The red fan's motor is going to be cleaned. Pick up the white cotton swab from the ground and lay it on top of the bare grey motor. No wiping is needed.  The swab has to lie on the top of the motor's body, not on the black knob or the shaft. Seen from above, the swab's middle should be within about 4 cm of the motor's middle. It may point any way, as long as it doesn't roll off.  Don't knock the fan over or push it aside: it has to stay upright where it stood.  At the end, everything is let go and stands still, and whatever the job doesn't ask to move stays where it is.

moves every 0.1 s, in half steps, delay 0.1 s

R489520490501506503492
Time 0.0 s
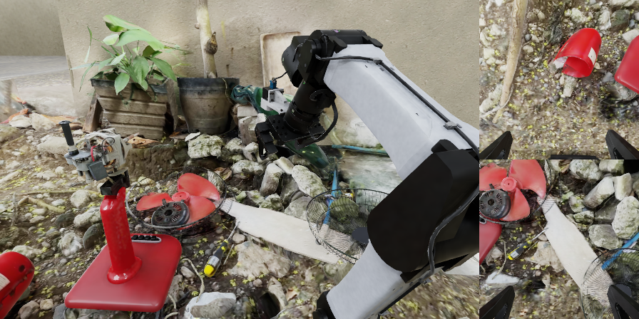C529 R523565375478587544588499547095 L370569290479590538588501547095

R477540482504514506492
R467558473505522509482
R464552474511528514486
R466542484516532517492
R465544490516536517484
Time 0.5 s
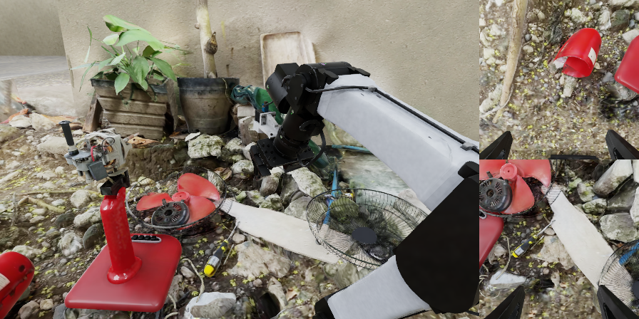C529 R518577368478588542591502542074 L370569290479590538588501547095

R464546492516540517485
R462550491516540517492
R464550492518542518485
R466548492519544520485
R466548492519546520491
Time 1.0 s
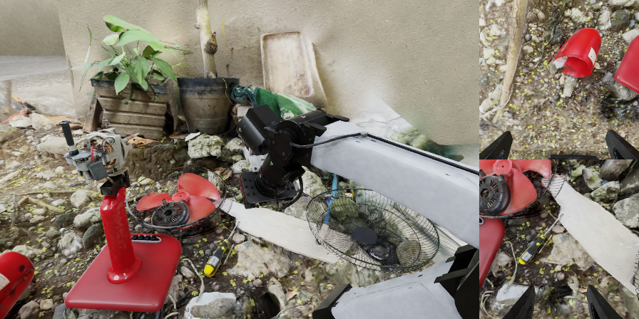C529 R510592361481586548596505528049 L370569290479590538588501547095

R466548492518546522485
R463550493518546522485
R465550494518546522492
R465554499517544519487
R468560502517542519488
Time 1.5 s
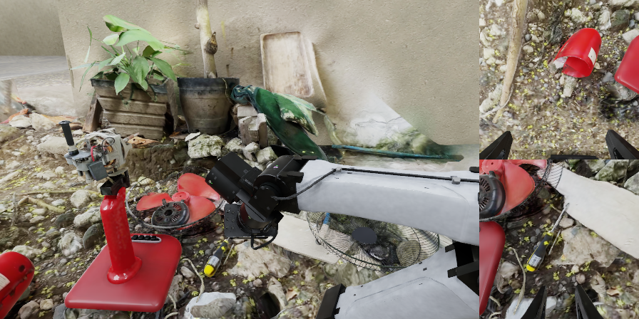C529 R502606354485582555599511511027 L370569290479590538588501547095

R469562505517540519493
R472564513515536519492
R474562521515530519492
R477554524515526516500
R479540521515520514500
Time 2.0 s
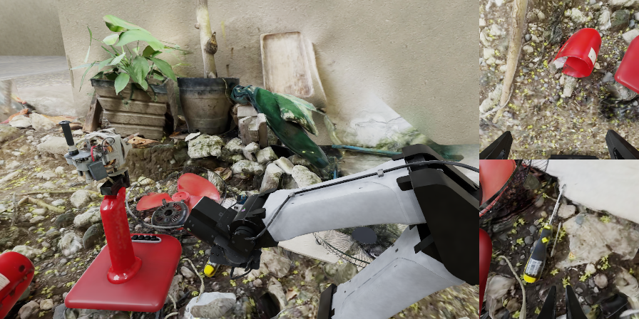C529 R497623353491580560598516493011 L370569290479590538588501547095

R480528524514514513500
R486522524513510511500
R492518525510508507500
R496516522510506503500
R499512521508506502500
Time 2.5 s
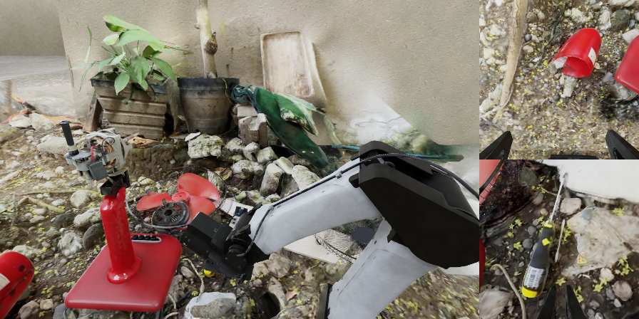C529 R494630355490577563597522489011 L370569290479590538588501547095

R503512517509504500500
R505512518507504499500
R506514516506502496500
R506514516506502496500
R506508512506502496500
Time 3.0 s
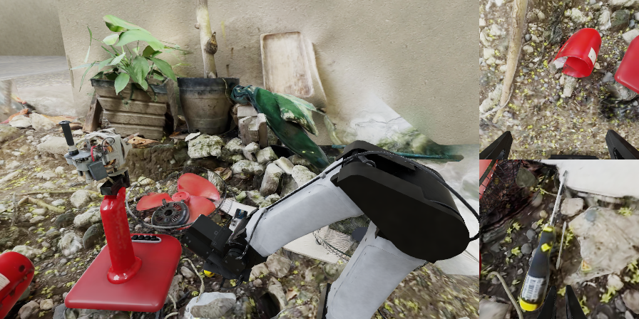C529 R493634357489576564596524487011 L370569290479590538588501547095

R505504507506502496500
R505500507506502496500
R508500506504502495500
R510500507504502495500
R511500505504502495500
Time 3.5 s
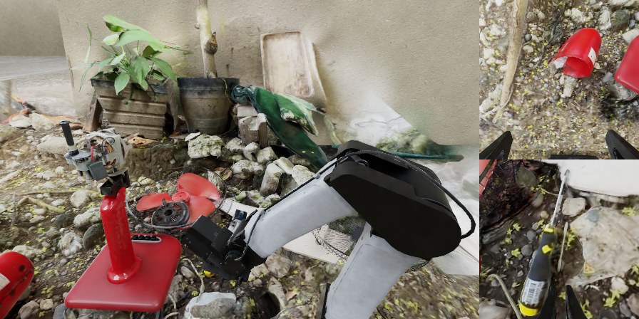C529 R492634358489576564596525487011 L370569290479590538588501547095

R509500504504502495500
R509500504
R505500503
hold
hold
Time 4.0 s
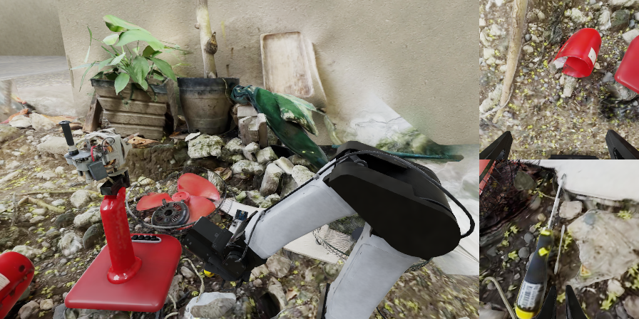C529 R494634358491575566596523487011 L370569290479590538588501547095

hold
hold
R497508512
R495516524502498501500
R492522530
R488522525
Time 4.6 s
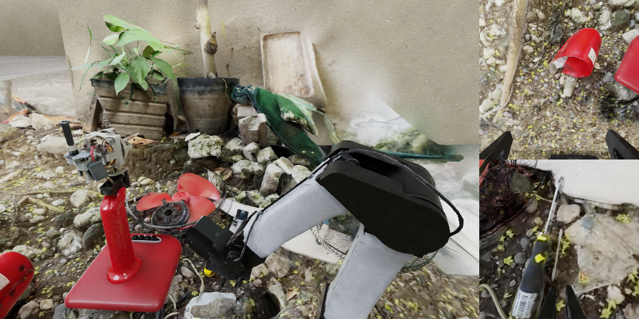C529 R495636361493575566597522486011 L370569290479590538588501547095

R482516520502496505500
R479512516501494507500
R481512513499494506500
R482512509499496506500
R483514507497496505500
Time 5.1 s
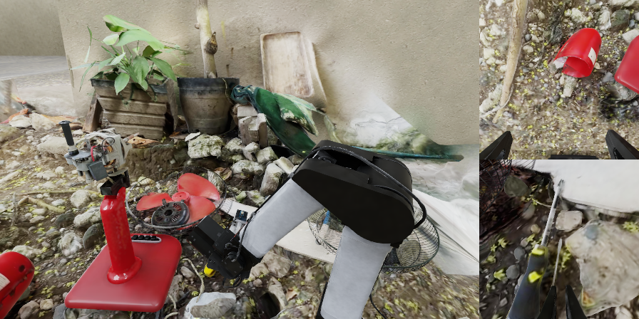C529 R494640365493573568597521487011 L370569290479590538588501547095

R483514507497496505500
R486510506497496505500
R486506502497496507500
R486502498497496507500
R487502496497496507500
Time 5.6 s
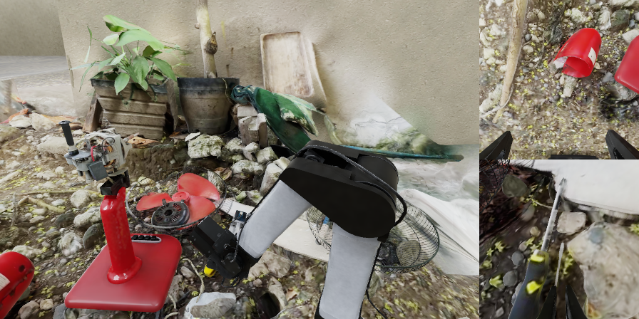C529 R494641367493573568597522487011 L370569290479590538588501547095

R489502495496496505500
R489504495496496505500
R491502496496496503500
R493500497
R496500498
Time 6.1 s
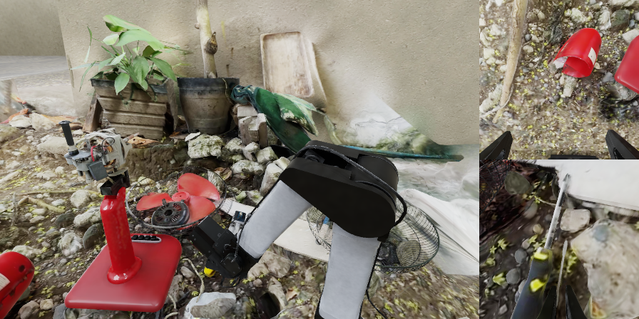C529 R493642366491573567597523488011 L370569290479590538588501547095

hold
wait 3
R498502504
R497504507
R496508509
R496510509
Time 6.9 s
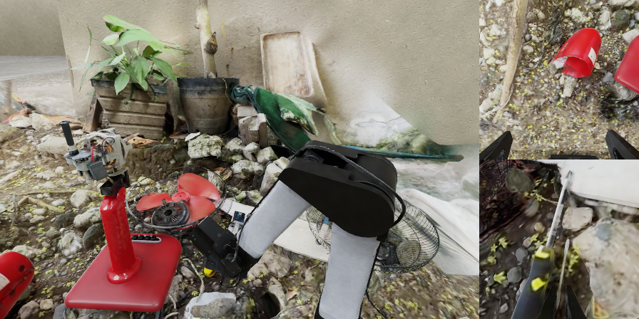C529 R492642366490574567597523489011 L370569290479590538588501547095

R495510506
R492512503
R495512502
R496512498
R500512496
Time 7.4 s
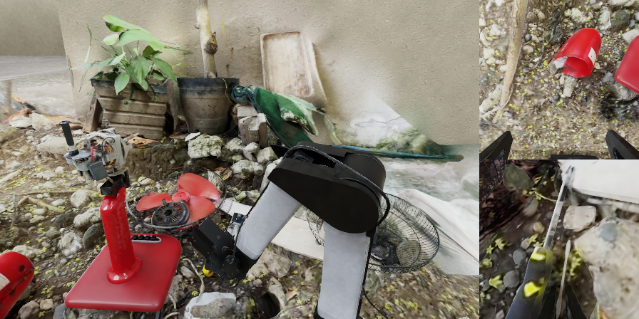C529 R491644367490573567596524489011 L370569290479590538588501547095

R503512495
R505512494
R505512494496502498495
R505512494496502498495
R505512494496500498495
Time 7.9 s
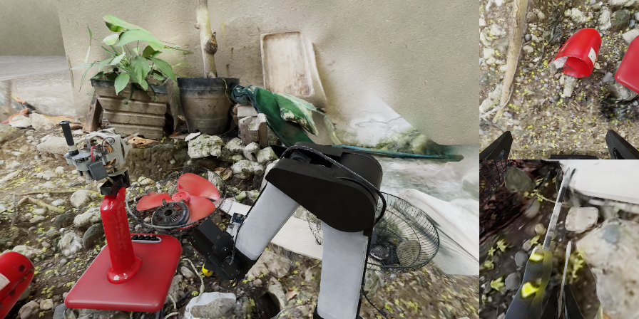C529 R491644368490573568596524488005 L370569290479590538588501547095

R505510494
R503510493
R503510493
R505510494497500496508
R505510494
